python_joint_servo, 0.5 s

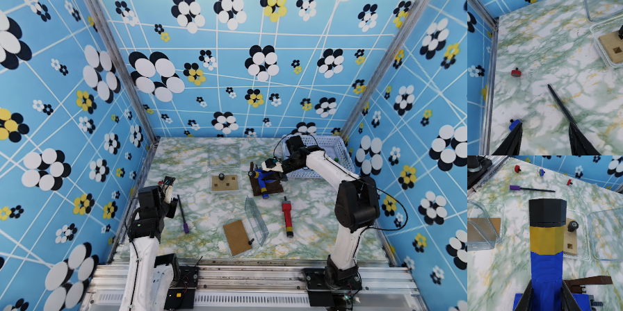R joints 16 111 90 -53 -55 -84, 359 -57 174, -7 83 -55, 96 21 20, 26. L joints 11 41 34 -36 5 23, 249 338 166, 74 6 -67, -13 -96 -24, 45. Camera -124 65 896, 64 1 -77, 1 -100 0
right.servo_j([0.281, 1.940, 1.567, -0.924, -0.966, -1.474])
right.gripper.move(0.026)
left.servo_j([0.187, 0.711, 0.598, -0.623, 0.092, 0.395])
left.gripper.move(0.045)

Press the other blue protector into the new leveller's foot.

right.gripper.move(0.000)
left.servo_j([0.338, 0.751, 0.428, -0.480, -0.036, 0.119])
